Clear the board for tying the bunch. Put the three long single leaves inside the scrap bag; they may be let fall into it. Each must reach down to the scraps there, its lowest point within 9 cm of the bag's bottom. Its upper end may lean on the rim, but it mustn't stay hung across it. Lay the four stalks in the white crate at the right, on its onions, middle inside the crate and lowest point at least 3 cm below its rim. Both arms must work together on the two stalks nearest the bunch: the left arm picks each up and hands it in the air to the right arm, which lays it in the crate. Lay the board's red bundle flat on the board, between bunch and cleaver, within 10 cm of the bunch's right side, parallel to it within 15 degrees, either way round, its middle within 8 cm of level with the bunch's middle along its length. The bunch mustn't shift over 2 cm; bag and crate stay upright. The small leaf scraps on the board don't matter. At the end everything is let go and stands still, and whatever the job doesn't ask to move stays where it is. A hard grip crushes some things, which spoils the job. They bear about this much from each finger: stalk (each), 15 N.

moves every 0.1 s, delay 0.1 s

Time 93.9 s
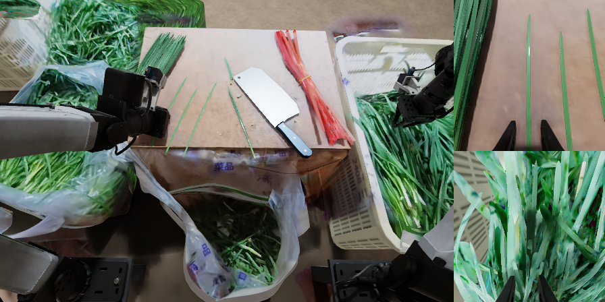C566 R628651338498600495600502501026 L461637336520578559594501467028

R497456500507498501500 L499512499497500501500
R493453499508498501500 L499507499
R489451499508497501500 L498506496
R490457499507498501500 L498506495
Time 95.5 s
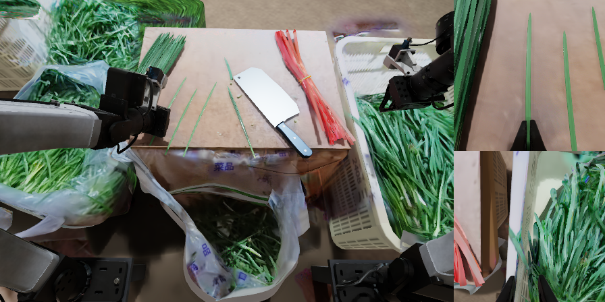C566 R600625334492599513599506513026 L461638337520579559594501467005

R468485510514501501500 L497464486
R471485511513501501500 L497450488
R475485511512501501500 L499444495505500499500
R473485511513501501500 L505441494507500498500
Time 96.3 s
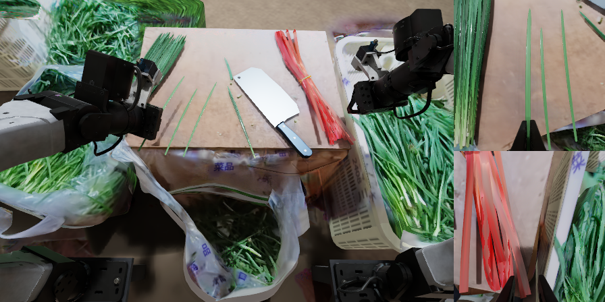C566 R581625333489597523598507517026 L462623325521583552593499463005

R468485508513501501500 L519464479508496499500
R463484508514500501500 L521466476508496498500
R465484510514501501500 L519472475507494498500
R467484511515502502500 L517479474506493498500
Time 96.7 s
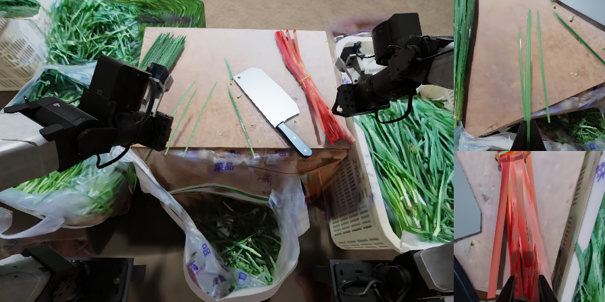C566 R571625332487595527598507521026 L470617316523582552592500460005

R467484511515502502500 L517484473506492498500
R467483511515502502500 L517484474506492498500
R466482512515502502500 L517484475500487496500
R466482512515502502500 L517483476494482494500
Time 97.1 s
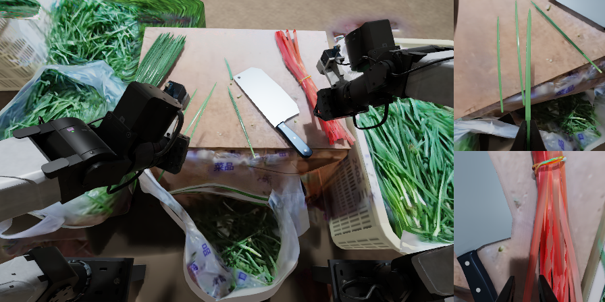C566 R559626332486593533597507523026 L478616304522584550592500460005

R466482511515502502500 L519480477489479492500
R466482511515502503500 L522480477487478492500
R466481511515502503500 L521485473485478492500
R465481511515502504500 L521488469483478492500
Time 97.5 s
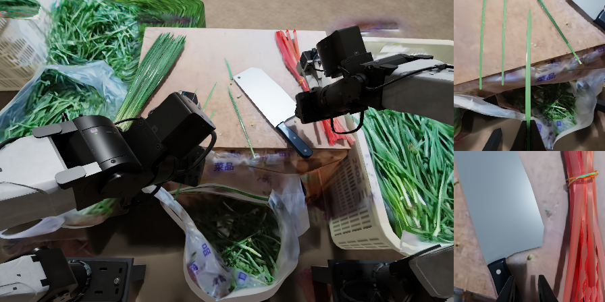C566 R548626331484591538596506527026 L486613294518590540596493473005

R465482511515502504500 L522489467482479491500
R465484511515502504500 L524488467481479491500
R465485511514503504500 L526489467481479490500
R464487511513503503500 L527491466480480491500
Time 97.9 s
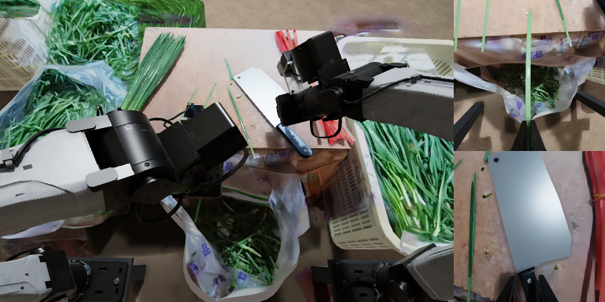C566 R536624331481588544595505530026 L493613284516596524599486492005

R464491510512503503500 L527495466480480491500
R463491512512503503500 L528498466480480491500
R462489515512503504500 L526506469480480490500
R461486518511504505500 L526511472480481490500
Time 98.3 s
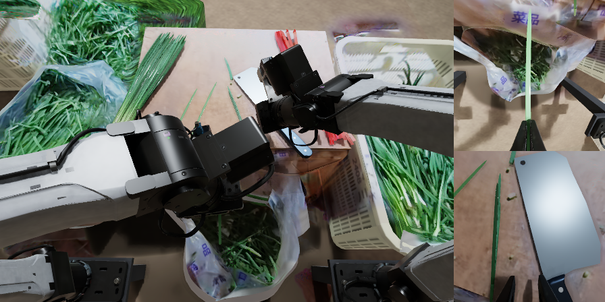C566 R526627329481586547595503532026 L500615272517598505598482512005

R463491519510504505500 L523520480480481489500
R465496519508505504500 L519529485480482489500
R476505518506504502500 L514531492481483490500
R484507518505504501500 L514525499484484489500
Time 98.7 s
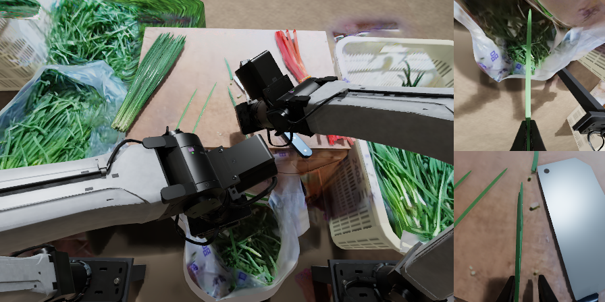C566 R516629331481585549595503532026 L504624265521597487593484532005

R491506518504504501500 L515518504487487488500
R492497517505504502500 L514507504493491489500
R492490516507503503500 L513505504497494491500
R493486514507503503500 L512504504500496493500
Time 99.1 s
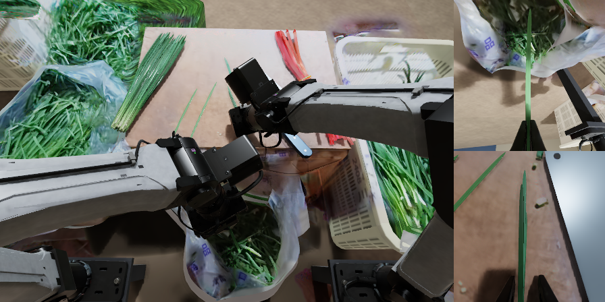C566 R514636332484587546595501531026 L505632264528593476588486545005

R494486514507503503500 L509506504500497495500
R494486514507503503500 L507507504500497496500
R494486513507503503500 L506505504501498496500
R494488511506502503500 L505504505501497496500
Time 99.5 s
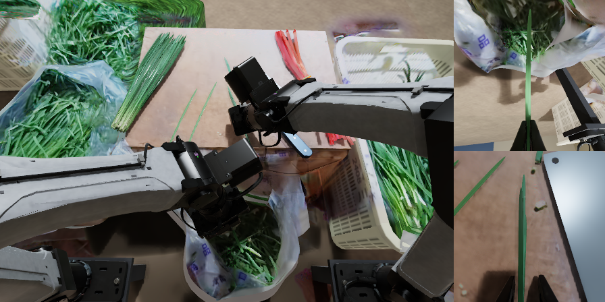C566 R514635333484586548595501530026 L506635264530592474587485546005

R495491508505501503500 L505504505501497496500
R496494505503501502500 L505504505501497496500
R498496502 L505502505501498496500
R499497500 L505499505502498496500
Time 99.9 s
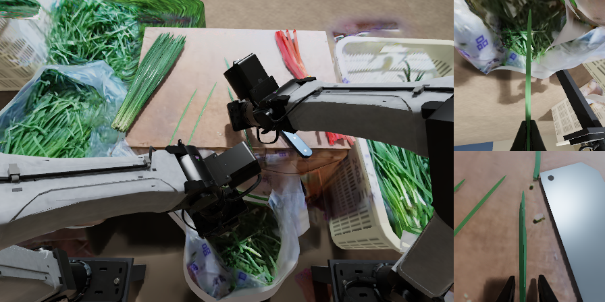C566 R513633335483584552596502528026 L506638264530592474587485547005

R499498499 L504497505502498496500
R499498499 L504496505502498497500
R499498499 L503496505502498497500
L504495505502498497500
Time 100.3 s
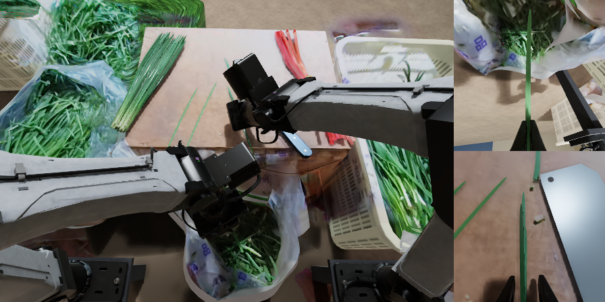C566 R513633336483583552596502528026 L506639264531591474587484547005

L503495504502498497500
L503495503
L502495502
L502494502
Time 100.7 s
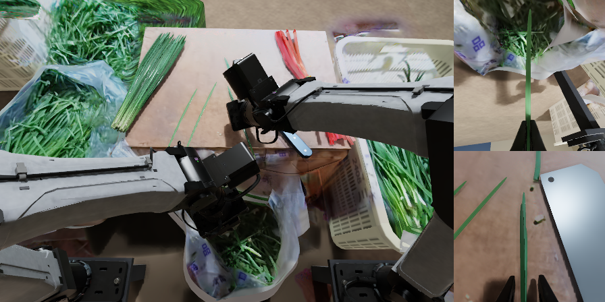C566 R513633336483583552596502528026 L507639264532591475586483548005

L501495502
L500497501
L500500501
hold
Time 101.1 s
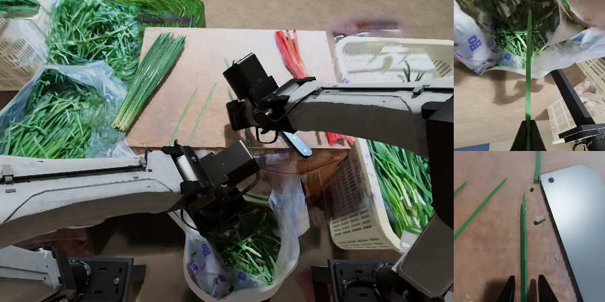C566 R513632336483583552596502528026 L508637265534591476585481549005

hold
R498503498 L499501500500500501524
R496506498499500499500 L499501500500500501524
R497510498 L499501500500500501513
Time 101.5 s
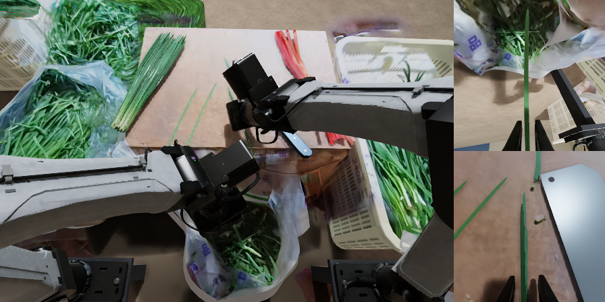C566 R512633335483584552596502529026 L508637265534591476585481549022

R499514499498500498500
R502515499497500497500
R502515500498500497500
R503516499498500497500
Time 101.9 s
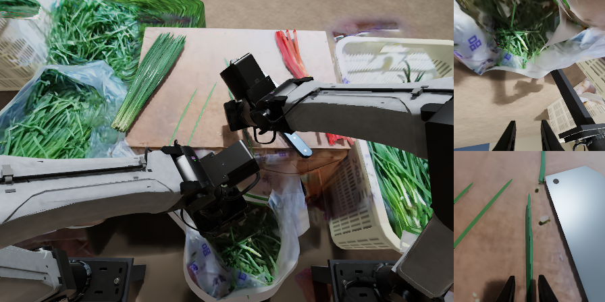C566 R511632335482583553596502529026 L508637265534591476585481549028

R504517498497500497500
R504517498497500497500
R504517498497500497500
R503521499497500497500
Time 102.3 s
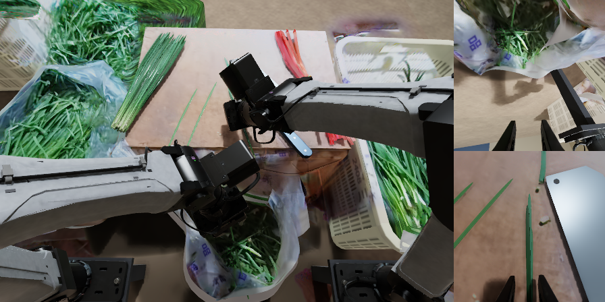C566 R511633335483584552596502529026 L508637265534591476585481549028

R503521499497500497500
R501514501
R500505502
R501504501
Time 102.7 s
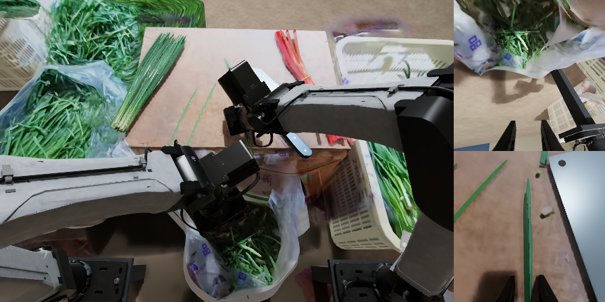C566 R511638335485586549596500529026 L507637265534591476585481549028

R501504501
R501504501499500499482
R501504501499500499482
R502504500499500499492
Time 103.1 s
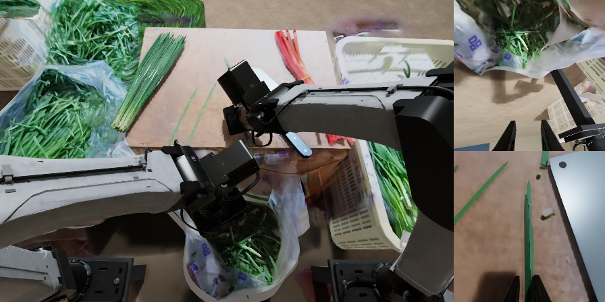C566 R511638335485585550596500529012 L507637265534591476585481549028

R503504498
R503504498
R503504498
R503504498
R502504497
R502500497500500500500
R502497497
R504487497
R506476496
R510462495
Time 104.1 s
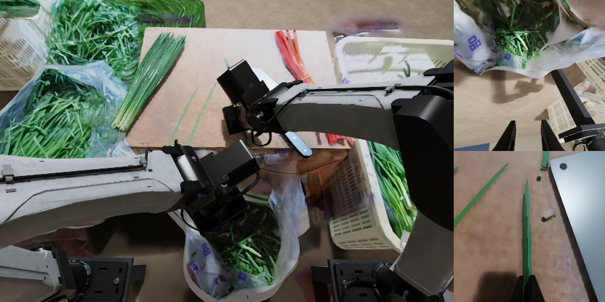C566 R511638335485586550596500529008 L508637265534591476585481549028

R513448495501501500500
R510443499503502502500
R516443502505503503500
R525449503505503503500
